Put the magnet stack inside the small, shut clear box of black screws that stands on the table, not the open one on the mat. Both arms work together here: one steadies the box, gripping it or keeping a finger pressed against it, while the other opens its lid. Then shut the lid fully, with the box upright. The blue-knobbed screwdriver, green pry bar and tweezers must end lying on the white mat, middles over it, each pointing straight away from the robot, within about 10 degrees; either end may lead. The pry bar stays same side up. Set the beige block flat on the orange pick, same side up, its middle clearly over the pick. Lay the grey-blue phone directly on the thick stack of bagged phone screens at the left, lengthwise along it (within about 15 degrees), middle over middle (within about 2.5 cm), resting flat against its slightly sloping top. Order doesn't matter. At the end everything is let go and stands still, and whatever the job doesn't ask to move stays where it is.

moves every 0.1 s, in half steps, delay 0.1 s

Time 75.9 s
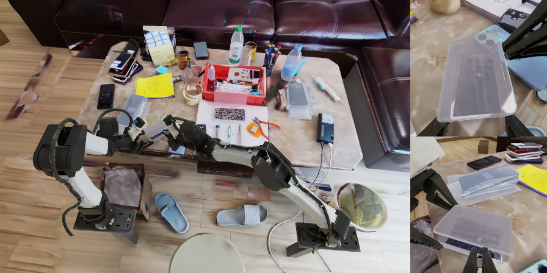C558 R463718395422534553557501582007 L447726392567555550560500420061

R496490500 L506498496
R498492500 L506500496
R498494500 L506500496
R498494500 L506500496
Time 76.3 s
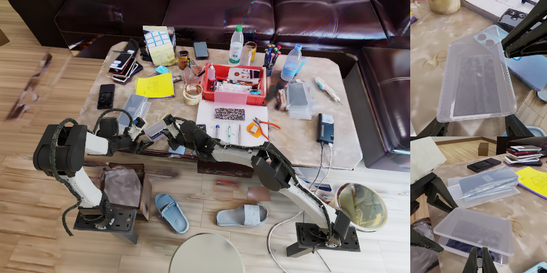C558 R463717395422532553557501582007 L447726391567554550560500420061

L506500496
L504500496
L504500496
L504500496
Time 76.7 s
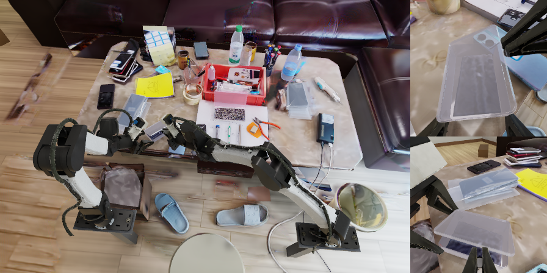C558 R463717395421531553557501582007 L447726391567554550560500420061

L504500496
L504500496
L504500498
L504500498
L500500500
L498500504
R502502500 L496498508
R502504500500500498500 L495496512
R504510498498500494500 L495494512
R506518498496500492500 L495492514
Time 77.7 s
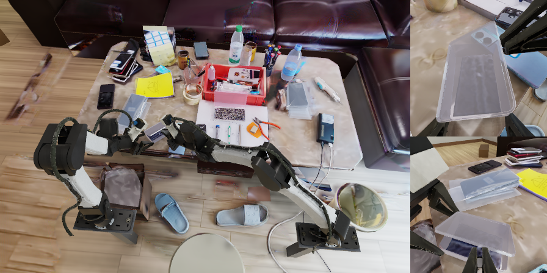C558 R462717395421531553556501583007 L447727391569554548558498419061

R506520496495500490500 L497492512
R508524498493500490500 L499492510
R508522498495500490500 L500492508
R506520498496500492500 L502492506
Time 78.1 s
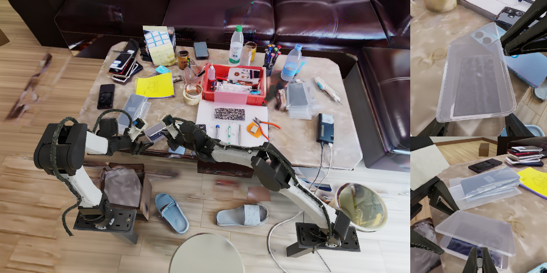C558 R462717394421532553556501583007 L447727391569554548558498419061

R506516500496500492500 L502492504
R506514500498500494500 L502492504
R504508502 L506490502
R502502502500500498500 L508490500
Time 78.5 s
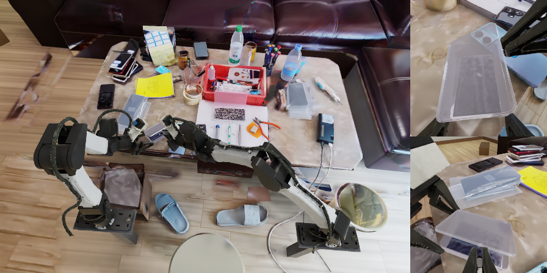C558 R462717394421533553556501583007 L447727390569555548558497419061

R500496504502500500500 L510488497
R500490504502500504500 L510486499
R500486508504500506500 L510482501508498500500
R498480508506500508500 L497484512508492504500
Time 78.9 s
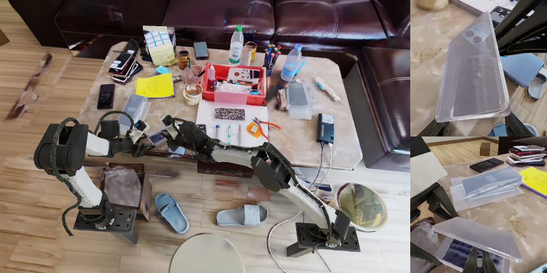C558 R462717394421532552556502583007 L451727387572553544555495416061

R499476510506500508500 L483490521506484508500
R499476510507502510500 L479492525505482510500
R499476510506502508500 L477494525505482510500
R499476510507502510500 L477496523505480510500
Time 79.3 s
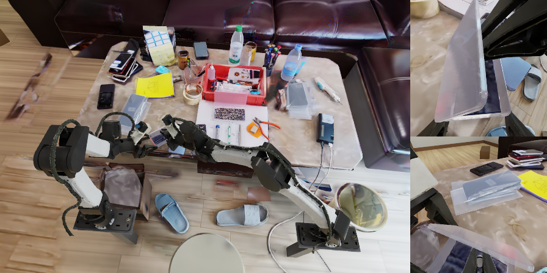C558 R462715394420530553556502583007 L453726385575551542552495415061

R500480508506500508500 L477498523505480510500
R500480508506500508500 L477498523505480510500
R500486508504500506500 L476496529505480510500
R502488508 L474496530503480510500
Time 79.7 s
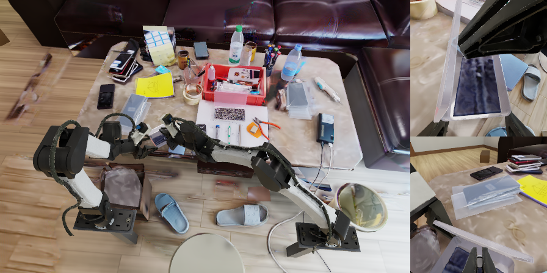C558 R461714394420527553555502583007 L453726385575551542551495414061

R502490508 L474498530503480510500
R502492508 L474498530503480510500
R502494508 L474500530503480512500
R502496506 L475502525503482512500
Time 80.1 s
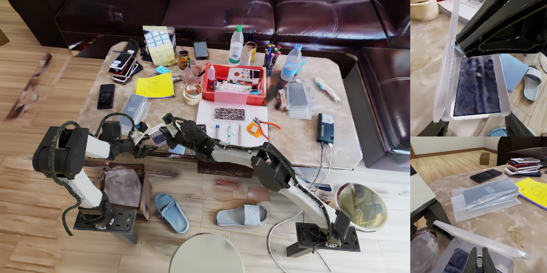C558 R461713395419525554556502583007 L453725385575551543552496415061

L479504523503486510500
L485504517502490508500
L491504513502494506500
L495500510
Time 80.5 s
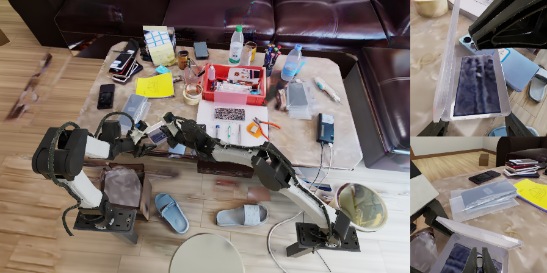C558 R462712396419524554556502583007 L451726387570553547557498418061

L498500506
L500498504
hold
hold
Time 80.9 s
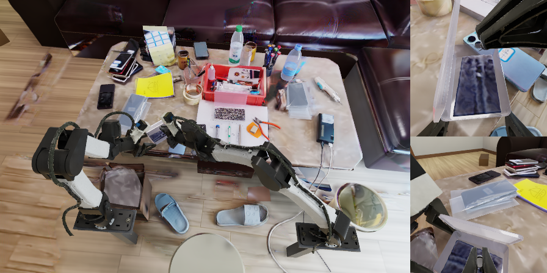C558 R462712396419524554556502583007 L451726388569554549558499419061

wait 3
R502500498
R504500496
R506504494
R510508491498500496500
R512514491498500494500
R512512491496500492500
R508500494
R508500494496500494500
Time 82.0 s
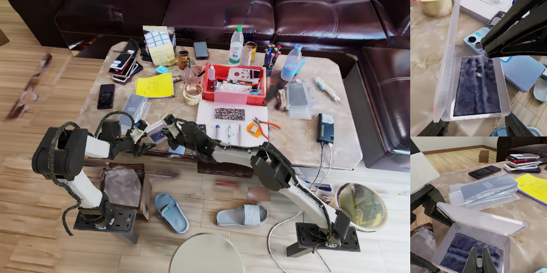C558 R462715395420527554556502583007 L451726388569554549558499419061

R508504492496500492500
R508508492495500490500
R508508494493500490500
R506504496496500492500
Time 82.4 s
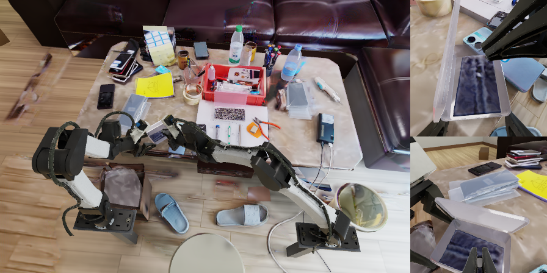C558 R463717395421530553556502583007 L451726388569554549558499419061

R506502496496500492500
R504494496
R502492496
R500486496
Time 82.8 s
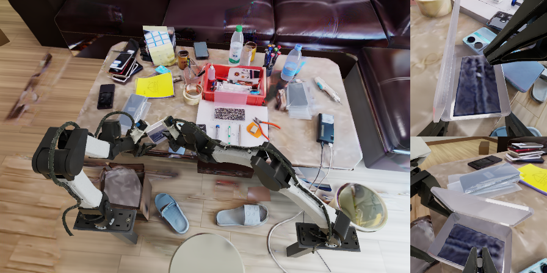C558 R464719394422533553556502583007 L451726388569553549558499419061

R500484498
R502484498
R502484498
R502484498
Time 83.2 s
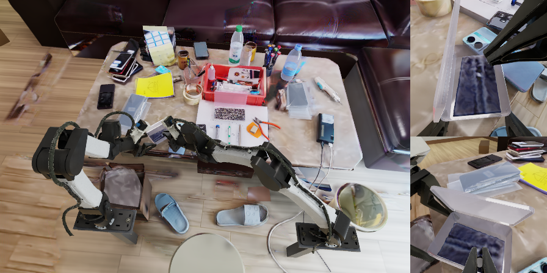C558 R464720394422534552556502583007 L451726388569554549558499419061

R502486498
R502486500
R500486500
R500486500
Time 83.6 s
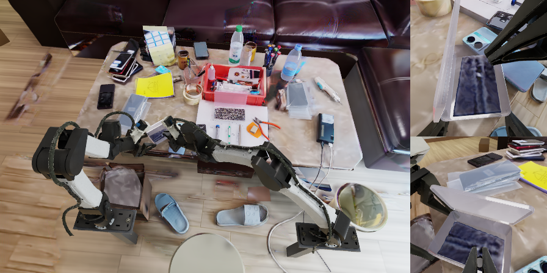C558 R464720394422535552556502583007 L451726388569554549558499418061

R498486500
R500490502
hold
hold
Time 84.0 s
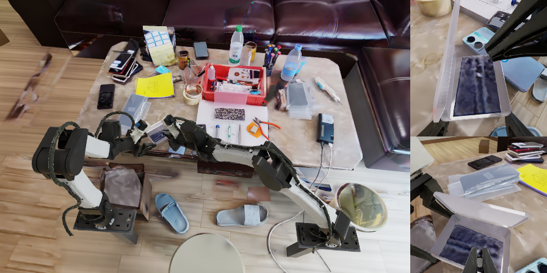C558 R464718394422534552556502583007 L451726388569554549558499418061

hold
hold
R500502500502500502514
R500502500502500502510
R500502500500500502506
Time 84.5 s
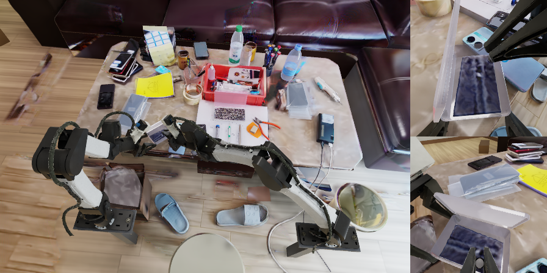C558 R464717394422534552556501583015 L451726388569554549558499418061

R500504500
R500506498
R500506498
R500506500
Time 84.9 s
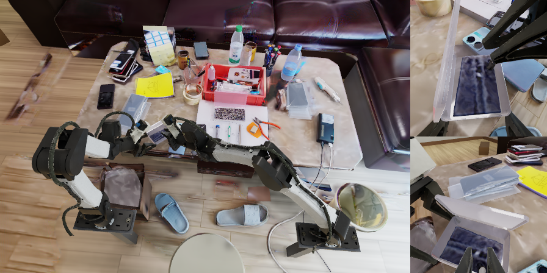C558 R464717394422533553556501583018 L451726388569554549558499418061

R500496500
R500486500500500502500
R498470500502500504500
R498454500504500506500
R498440500504500508500
R498432502505500510500
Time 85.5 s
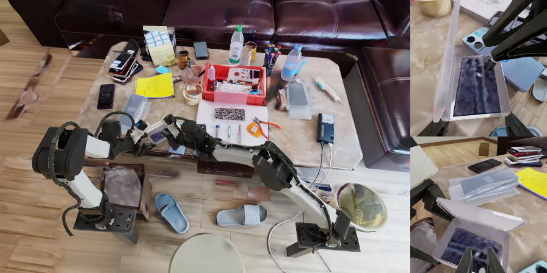C558 R464715394421532553556501583018 L451726388569554549558499418061

R506448498502500504500
R516468493498502500500
R539480480491504490500 L496500504
R558484471487504483500 L493502510
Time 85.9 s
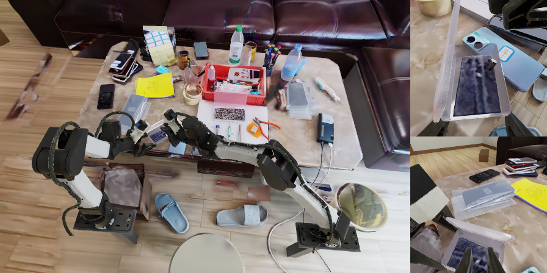C558 R465707394421530553556501583018 L451726388569554549558499418061

R582476461483506475500 L485504519
R594468457478508473500 L479510523
R600472456476510469500 L481520515
R602486460474512467500 L488526505
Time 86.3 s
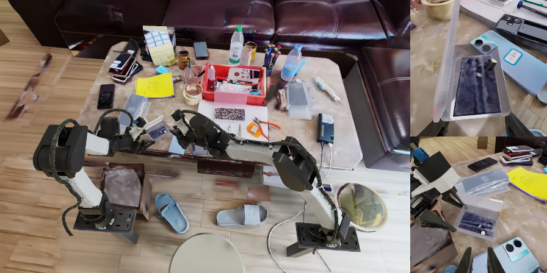C558 R476701387425541552557501582018 L449725392569552550559501419061

R618504465474516467500 L496532496
R636518466472518467500 L498530496
R657518471474522471500 L496528498
R661506475477526477500 L496524500
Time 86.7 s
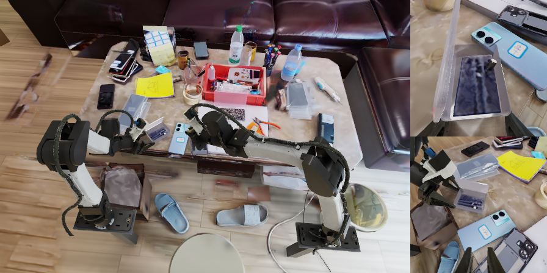C558 R494695380434554552562501578018 L448729392569554548558498419061

R663498479479526481500 L496522498
R661494479481526483500 L498522496
R661498479479526483500 L498518494
R661502477479526483500 L498516492
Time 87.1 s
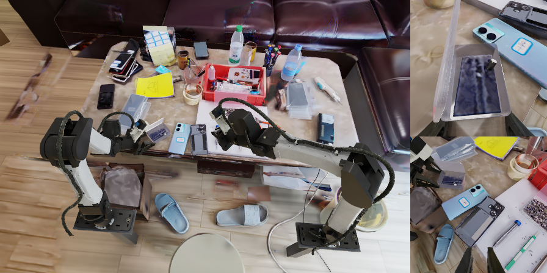C558 R519690377444561555571502570018 L448732393569553549558499419061

R661504473477526481500 L497514490
R663508471477524481500 L497512488
R655510469475522481500 L497514488
R646514468475520481500 L497514486
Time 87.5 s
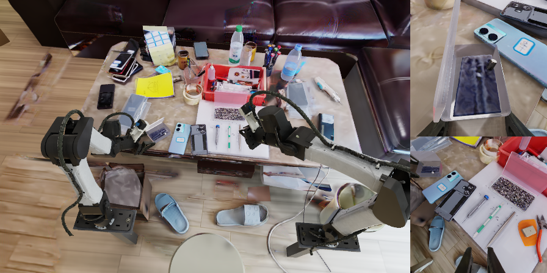C558 R544685375454566559580502560018 L448732394569553550558500419061

R618520467475514481500 L497514486
R598526467475510483500 L497512488
R566532468477504485500 L498508492
R548534471479500487500 L498506496
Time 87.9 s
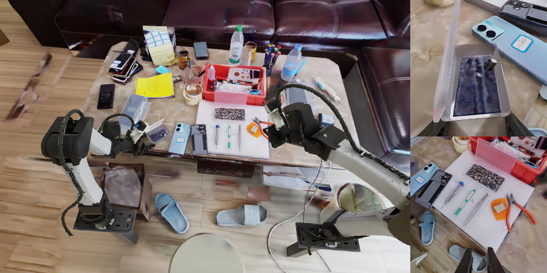C558 R563681373464570561587501550018 L448733393569553549558500418061

R525532477483498489500 L498506496
R513530481485496491500 L500504496
R507526484488496493500 L500504496
R505524486488496493500 L500504496
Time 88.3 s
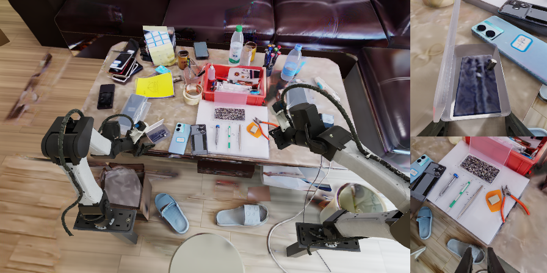C558 R567682371466573559587501549018 L448733392570553549558500418061

R505524488488498495500 L498504498
R505522488488498495500 L498504498
R504520492490498497500 L498504498
R502516496494498496500 L500504498
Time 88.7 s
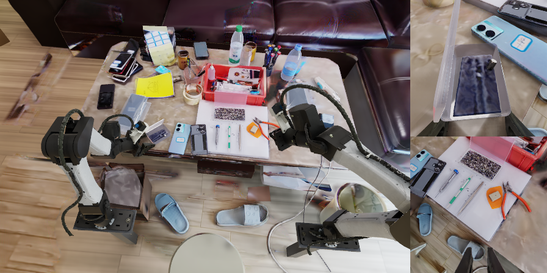C558 R567684370467575557587501549017 L448733392570553549558500418061

R500510500 L498504498
R498508500 L498504498
R500504502 L500504498
L500504498
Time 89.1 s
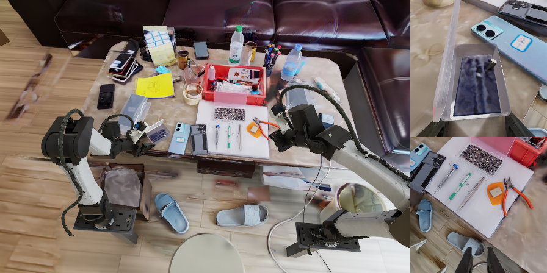C558 R568685369468577555587501550017 L448733392570553549558500418061

L498504498
L498504498
L500504498498498500519
L500504498498498500519
L498502500498498500513
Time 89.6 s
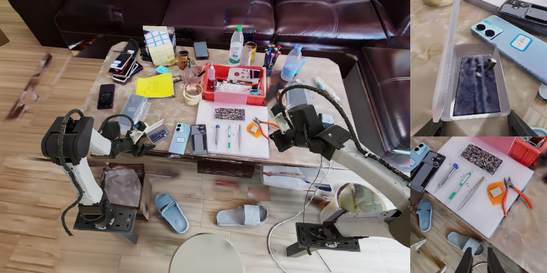C558 R568685369468577555586501550017 L448733392570553549557499418073

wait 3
L498488500498496500500
L496472500498494500500
L496458500498492500500
L498444504502492500500
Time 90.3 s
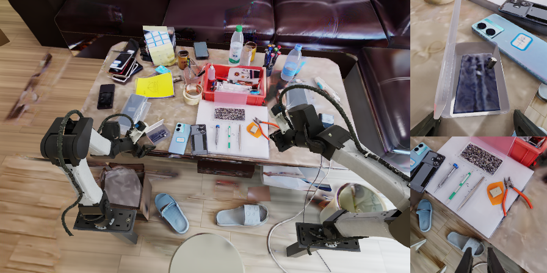C558 R568685369468577555587501550017 L447733392568554549559498419079

L506426504504494498500
L512416501
L516408501
L520404501
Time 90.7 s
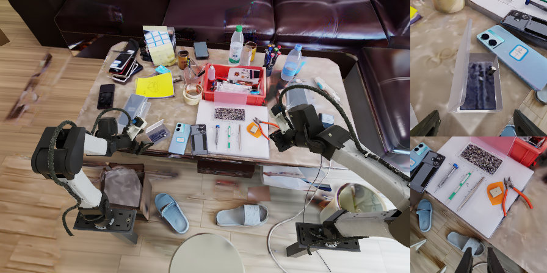C558 R568685369468577555587501550017 L446724391566555552563498422079

L533424514
L545448522
L556468527
L556472533506500498500
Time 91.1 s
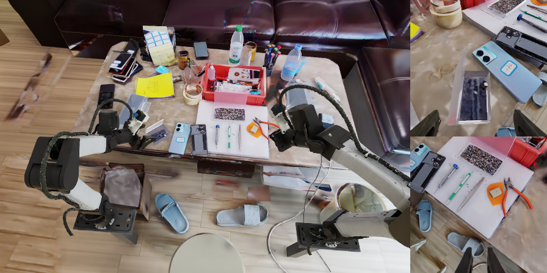C558 R567685369467577555587501550017 L451716391566555551562498422079

L543476526508500498500
L533478516512498495500
L525480511514498495500
L522486505514500495500
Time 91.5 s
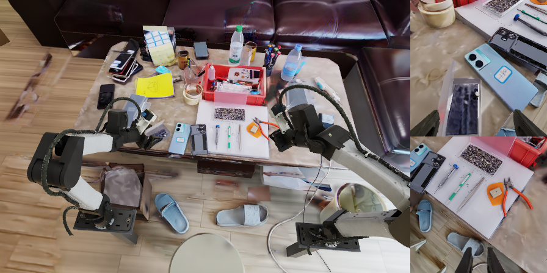C558 R567685369467577555587501550017 L457717392565558549562496422079

L522490501514500495500
L522492501514502495500
L524500501514502495500
L524508503514502495500
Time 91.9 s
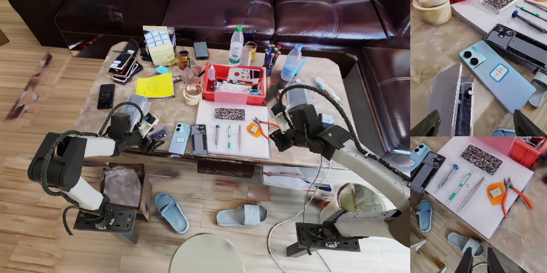C558 R567685369467577555587501550017 L459720389565558549563496422079

L520512507514502493500
L519510511516502493500
L513500517518502493500
L511500513516502495500
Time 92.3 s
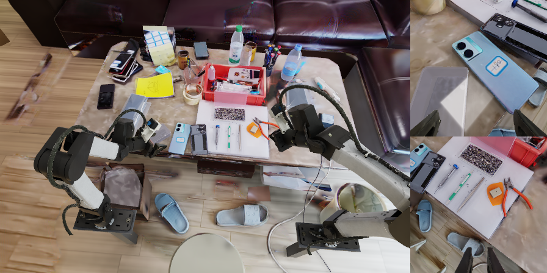C558 R567685369467577555587501550017 L460726388565558550563497422079

L506508508510502495500
L502516502506502496500
L502514498
L504514492
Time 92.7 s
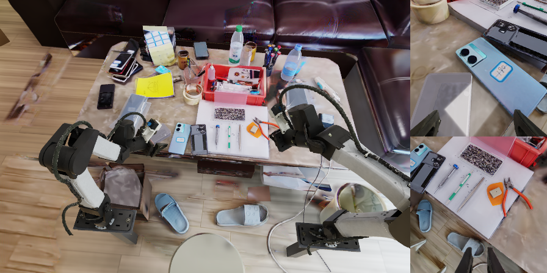C558 R567685369467577555587501550017 L461726390566553553562501422079

L503508488
L503504488
L503494488
L503486488
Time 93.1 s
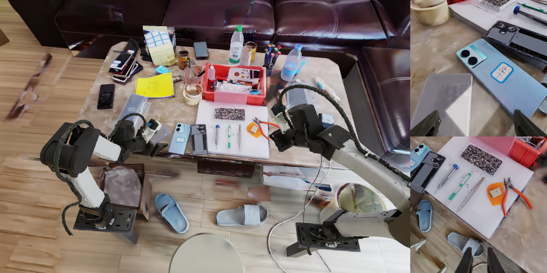C558 R567685369467577555587501550017 L461726390566552554562501422079

L503466488
L506444494
L506446500
L509452510506502498500
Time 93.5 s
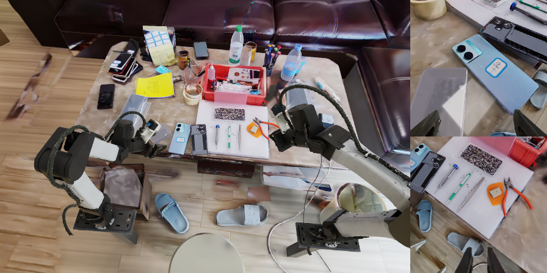C558 R567685369467577555587501550017 L460724387566556551562498422079

L509470512506502498500
L509474512508502498500
L511468515512502495500
L511464517514502495500
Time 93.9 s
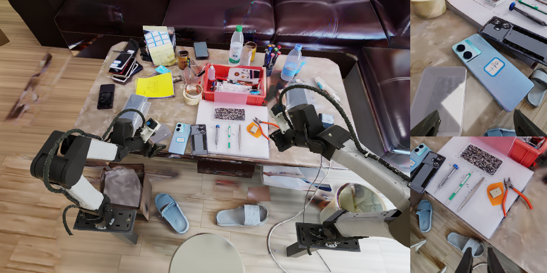C558 R567685369467577555587501550017 L460724387565558549563496422079

L511466517514502495500
L509468518512502495500
L507478512508502496500
L504488506506502498500
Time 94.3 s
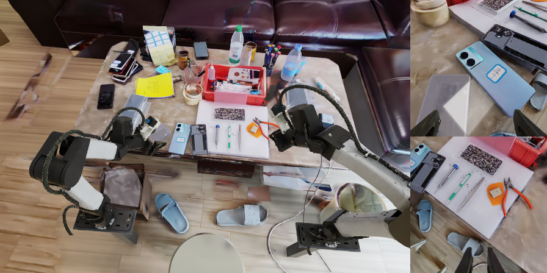C558 R567685369467577555587501550017 L460720389565555552563499422079

L502496500
L502498498
L502500496
L502502494
